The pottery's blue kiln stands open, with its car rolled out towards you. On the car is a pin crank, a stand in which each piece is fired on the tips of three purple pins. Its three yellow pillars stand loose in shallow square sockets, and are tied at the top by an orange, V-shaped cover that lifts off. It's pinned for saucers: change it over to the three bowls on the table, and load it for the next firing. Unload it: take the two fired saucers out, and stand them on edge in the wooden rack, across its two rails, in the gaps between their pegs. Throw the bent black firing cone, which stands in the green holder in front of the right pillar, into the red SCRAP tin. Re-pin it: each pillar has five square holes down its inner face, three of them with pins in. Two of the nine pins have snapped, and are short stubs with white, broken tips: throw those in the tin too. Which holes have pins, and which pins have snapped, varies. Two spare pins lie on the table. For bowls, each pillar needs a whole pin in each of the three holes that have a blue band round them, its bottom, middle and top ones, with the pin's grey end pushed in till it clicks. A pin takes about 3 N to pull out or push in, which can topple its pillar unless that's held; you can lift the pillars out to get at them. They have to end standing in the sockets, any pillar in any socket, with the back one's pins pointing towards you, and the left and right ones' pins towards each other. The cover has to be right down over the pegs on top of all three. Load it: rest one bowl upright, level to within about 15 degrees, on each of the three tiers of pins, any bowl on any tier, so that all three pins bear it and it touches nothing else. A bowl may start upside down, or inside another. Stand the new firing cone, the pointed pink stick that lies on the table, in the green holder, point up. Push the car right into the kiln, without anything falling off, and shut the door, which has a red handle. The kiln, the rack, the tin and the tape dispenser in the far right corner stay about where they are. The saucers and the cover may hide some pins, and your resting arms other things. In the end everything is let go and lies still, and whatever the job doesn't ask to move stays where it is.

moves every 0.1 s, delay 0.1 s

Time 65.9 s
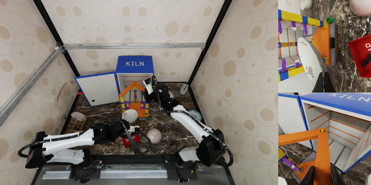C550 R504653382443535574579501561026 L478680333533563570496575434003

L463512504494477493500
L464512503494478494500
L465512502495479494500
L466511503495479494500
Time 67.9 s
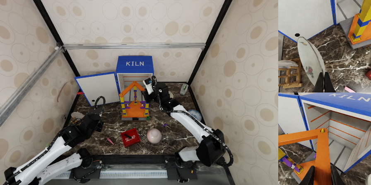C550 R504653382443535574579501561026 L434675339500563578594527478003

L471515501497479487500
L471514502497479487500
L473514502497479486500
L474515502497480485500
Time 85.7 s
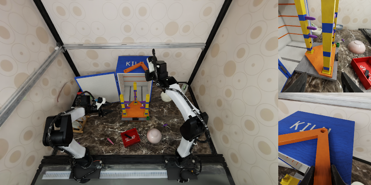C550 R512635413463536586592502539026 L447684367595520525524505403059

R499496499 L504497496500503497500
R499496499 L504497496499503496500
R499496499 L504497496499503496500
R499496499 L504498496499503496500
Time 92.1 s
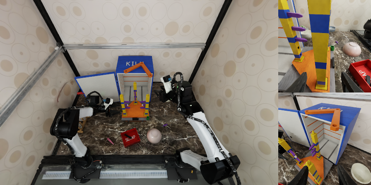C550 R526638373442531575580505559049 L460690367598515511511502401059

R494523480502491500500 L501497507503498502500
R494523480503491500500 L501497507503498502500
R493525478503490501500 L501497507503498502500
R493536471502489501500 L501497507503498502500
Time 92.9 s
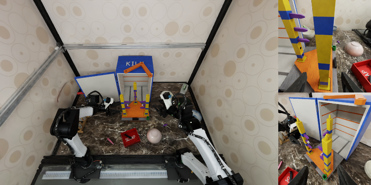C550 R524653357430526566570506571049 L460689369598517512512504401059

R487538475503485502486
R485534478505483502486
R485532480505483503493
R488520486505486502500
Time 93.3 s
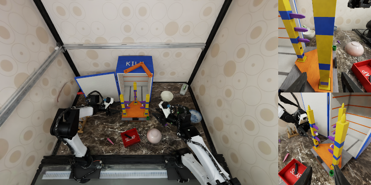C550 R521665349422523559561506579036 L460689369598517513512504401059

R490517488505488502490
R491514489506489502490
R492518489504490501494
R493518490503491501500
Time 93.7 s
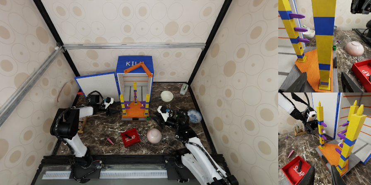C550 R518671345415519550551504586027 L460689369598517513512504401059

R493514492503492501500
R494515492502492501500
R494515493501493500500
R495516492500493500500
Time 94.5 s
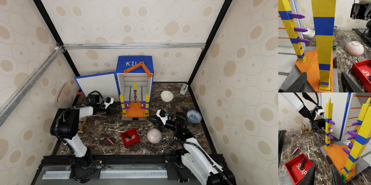C550 R515676342410514542543501590026 L460689369598517513512505401059

R498510496499497499500
R498510496498498499500
R499511496498498499500
R499512496498498499500
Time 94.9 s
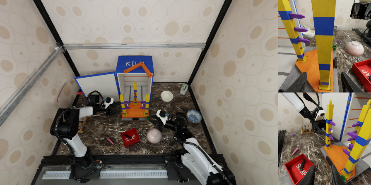C550 R515675341410513542542500591026 L460689369598517513512505401059

R499512496498498499500
R499511496497498499500
R499511496497498499500
R499511496497498499500
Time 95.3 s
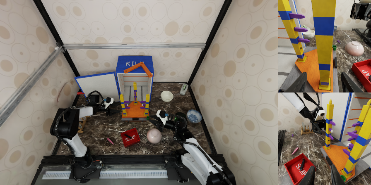C550 R515676341410513542542500591026 L460689369598517513512505401059

R499511496497498499500
R499511496497498499500
R499511496497498499500
R498511496497497499500
R498511496497497499500
R499509497498498499500
R499508497
R499508497
R499508497
R499507497
R500507498
R500507498
R500507498
R499507497
R499507497
R499506498
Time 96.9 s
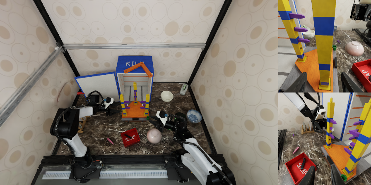C550 R515677341410514541541500591026 L460689369598517513512505401059

R499505498
R499505498
R499505498 L506501500500502500500
R500505498 L512501501500504499500
R500505498 L511502501499503499500
R499504499 L510503500499503500500
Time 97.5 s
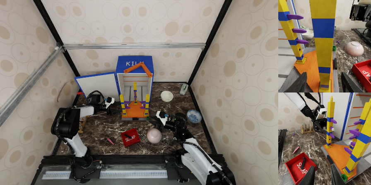C550 R515677341410514541541500591026 L462689369598517511510505401059

R499503499 L508502500499503500500
R499503499 L509501501499503500500
R500503499 L507502500
R500503499 L506503498498503500494
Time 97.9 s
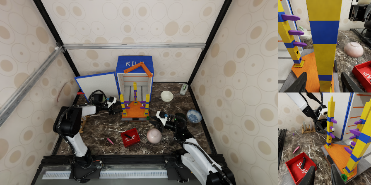C550 R515677341410514541541500591026 L465689370598517507506505400059

R500503499 L506504499498503500494
R499503499 L508504499499503500500
R499503499 L508504498499504499500
R499503499 L506503497499503499500
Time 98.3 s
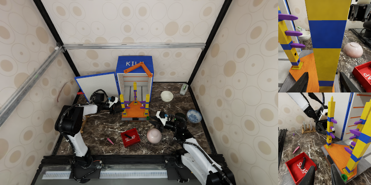C550 R515677341410514541541500591026 L467690370598517505504505400054

R500503499 L503501499
R500503499 L501500498
R500503499
R499503499
R499503499
R500503499
R500503500
R500503499
R500503499
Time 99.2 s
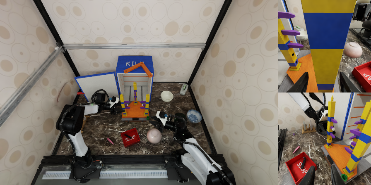C550 R515677341410514540541500591026 L469691370598517503503503400054

R500502499
R500502499
R500502499
R500502499
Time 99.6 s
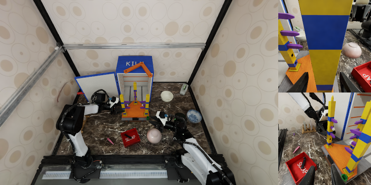C550 R515678341409514540541500591026 L469691370599516502502503400054

R500502499
R500502499
R500502500
R500502500
R500502500
R500502500
R500502500
R500502500
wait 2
L500500500500500500460
L500500500500500500460
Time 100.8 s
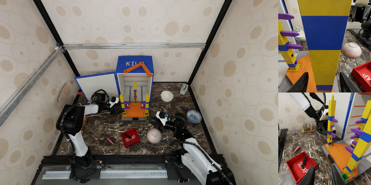C550 R515678340409515540540501592026 L469691370599516502502504400054

L499500500500500500464
L499500500500500501478
L499500500500500501479
L499500500500499500479
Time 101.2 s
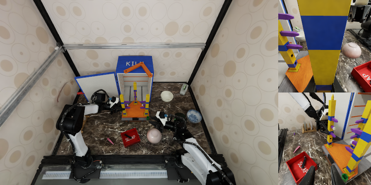C550 R515678340409515540540501592026 L469691370599516502501504400022

hold
hold
hold
hold
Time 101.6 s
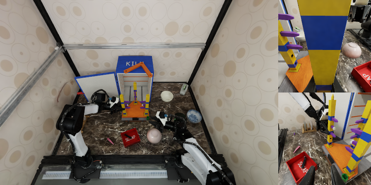C550 R515678340409515540540501592026 L469691370599516502502504400022

hold
hold
R495496502500495501500 L499494500
R491492504500491502500 L499488500
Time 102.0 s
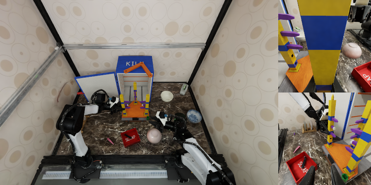C550 R515678340409515539540501592026 L469691370599516502502504400022

R488486506502487503500 L499480499
R486474507506485505500 L499473499
R486467507510484506500 L500463500
R486468506510484507500 L500456499
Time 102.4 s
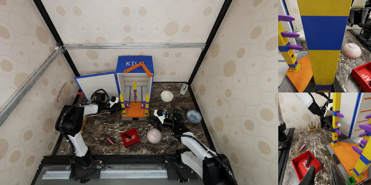C550 R511680342405517528530509595026 L469689370599517503502503400022

R486468505510484507500 L504458493
R486470505509484507500 L507463486
R485471504508484506500 L514473473
R485473504508485506500 L518483464
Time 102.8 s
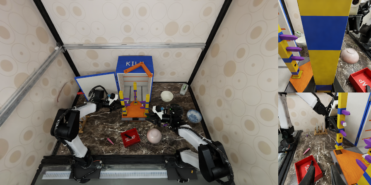C550 R508675344402511515516508598026 L470678367599516503502505400022

R488478501507488505500 L514490471
R487481499506491504500 L514489477
R487483499506493503500 L513488482503498500490
R486483500506494503500 L514488478503499499490
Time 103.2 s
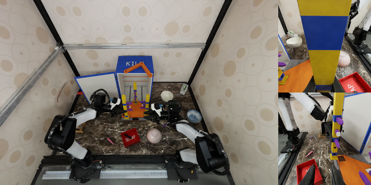C550 R504672345400508505505506600026 L475678356599517500500501400022

R490485502505496503500 L510487486504499499490
R491487502504497502500 L507487490504498499490
R491488503503498502500 L506488493504497499490
R490488502503498502500 L507489490504498499490
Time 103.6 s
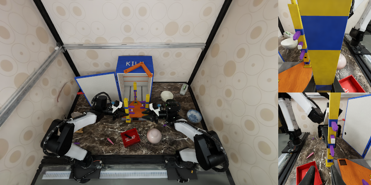C550 R502671344400507502502504600026 L478677351599517500499501400022

R491489503 L507489491504498499490
R493489504 L506489494504498499490
R493489505 L505489496504498499490
R493489506 L504489496504498499490
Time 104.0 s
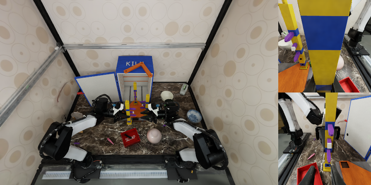C550 R499671343400506499499503600026 L480677346598518500499501400022

R493489506 L504490495504498499490
R494489507502502501500 L504490495504498498490
R495489507502502501500 L503490498504498498490
R496490507502502501500 L502489501504498498490
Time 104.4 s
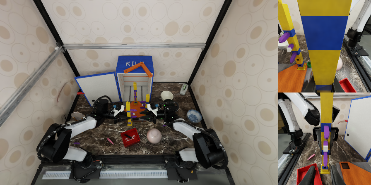C550 R498671343400506499499503600026 L481677344598518500499501400022

R496490506502502501500 L501488503504498499490
R497490506502501501500 L500489503505499499490
R497490505 L500489502505499499490
R497490505503501501500 L500489502504499499490
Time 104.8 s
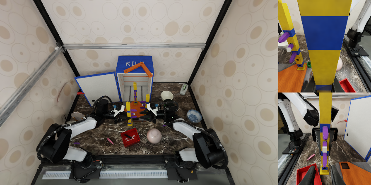C550 R498670344400506499499504600026 L482677344598518500500500400022

R497491505 L500489502504499499490
R497491505 L500489502504499499490
R497491505 L500489502504499499490
R497491505 L500489502504499499490
R497491505 L501490503504499499490
R497492505 L501493503503499499490
R498494503 L501495503
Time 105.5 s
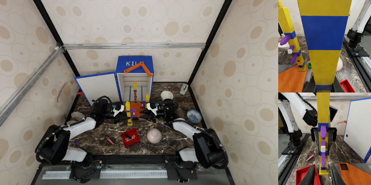C550 R498669344400506499500502600026 L481676343599517501501502400022

R499497502 L501495503
L501495503
L501495502
L501495502
L501495502
L501495502
L501495503
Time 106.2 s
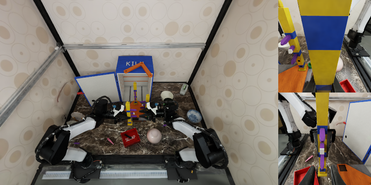C550 R497668345400505500500501600026 L481675344599517501501502400022

L501495502
L501496502
L501496502
L501496502
L501496502
R492499500 L501496502
R484497499 L501496502
R486497500 L501496502
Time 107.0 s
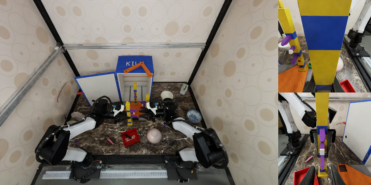C550 R496668345400505500500501600026 L481675344599517502501503400022

R487497502 L501497501
R489497503
R487497502
R491498502
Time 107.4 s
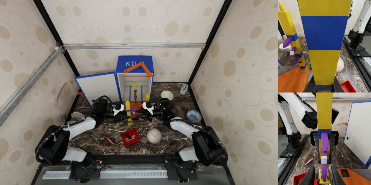C550 R491667344400505499499501600026 L482674344599517502501504400022

R493498503
R493499503
R492498502
R491498502500501501500
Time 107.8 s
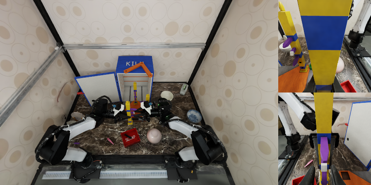C550 R489667344400506499499501600026 L482674344599516502501504400022

R492498502
R494498502
R497498502
R499498502
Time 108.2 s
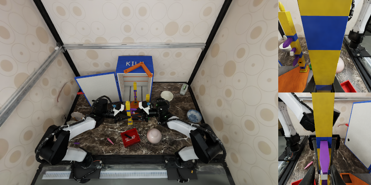C550 R486666344400505499499502600026 L482674344599516502501504400022

hold
hold
hold
R500500501501500500474
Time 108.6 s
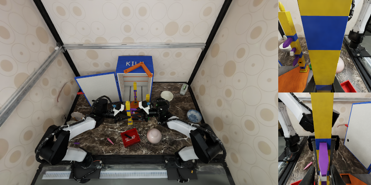C550 R485666345400505500500501600026 L482674344599516502501504400022

R500500500501500500474
R500500499501500500491
R500500499500500500492
R500500499500500500492
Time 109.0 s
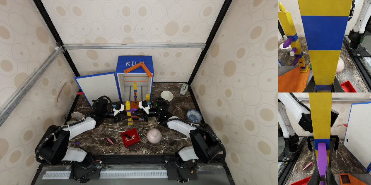C550 R485666345400505501501501600009 L482674344599517502501504400022

R500500499500499500492
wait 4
R506500499
R511500499
R516501499
R520501498
R523501498
R521502497
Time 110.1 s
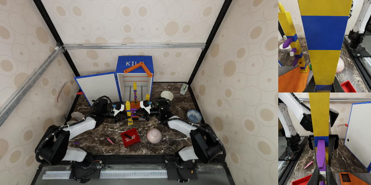C550 R488666345400504499499502600009 L482674344599516502501504400022

R518502496
R512506494
R512508493
R513508493
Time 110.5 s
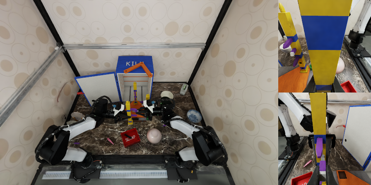C550 R492664346400504500500500600009 L482674344599516502501505400022

R515507494
R514506493
R511506493
R508507492
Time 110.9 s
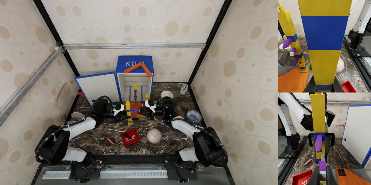C550 R495664346400504500500500600009 L482674344599516502501504400022

R506507493
R505507493
R506507494
R505507494
R505507494
R505507494
R505507494
R506507494
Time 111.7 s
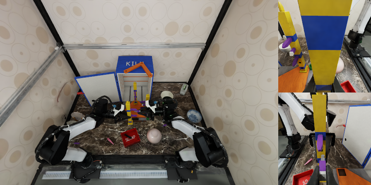C550 R495665346400504499499501600009 L482674344599516502501504400022

R505505495
R503502497
R502501498
R502501498
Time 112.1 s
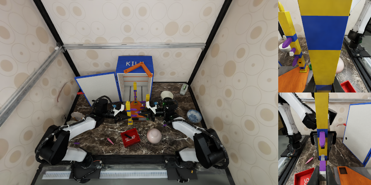C550 R496666345400504499499501600009 L482674344599516502501504400022

R502501498
R502501498
R502501499
R502501499
R501501499
R501501499
R501501499
R501501499
R501501499
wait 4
R500514494500503496491
R500529489499505493491
R500540485498507489491
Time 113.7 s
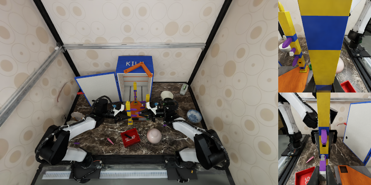C550 R497668344400506500500502600009 L482674344599516502501504400022

R498532491499506491491
R497532492500507490491
R497535492500508490491
R497541488500509489491
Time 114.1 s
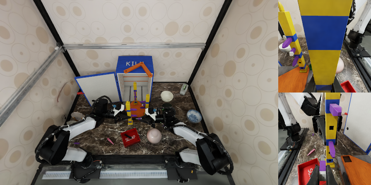C550 R497678339401515505505504600009 L482674344599516502501504400022

R494543489500509489491
R492541491501509489491
R491529496503508492491
R487528498503509493491
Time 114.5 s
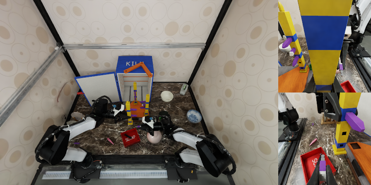C550 R496693331404527508510506599009 L482674344599516502501504400022

R484529498503509494491
R486521501502508496491
R487518503503508497491
R486512505504509499491
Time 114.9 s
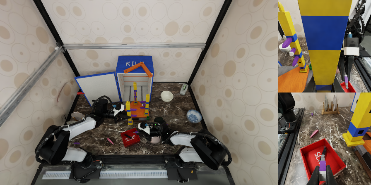C550 R493703327407535510513506599009 L482674344599516502501504400022

R484515500503507499491
R489510502502506500491
R490504506503507501491
R490502506503506502491
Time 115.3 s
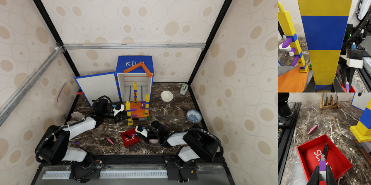C550 R490710326409540515517503598009 L482674344599516502501504400022

R489505502502505501491
R491506501501505500491
R492503502501505501491
R492502502501504501491
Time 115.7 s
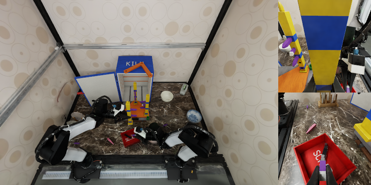C550 R488712325410541517520502598009 L482674344599516502501504400022

R493504502501504501491
R493505501501504501491
R494502502501503501491
R495499503501503502491
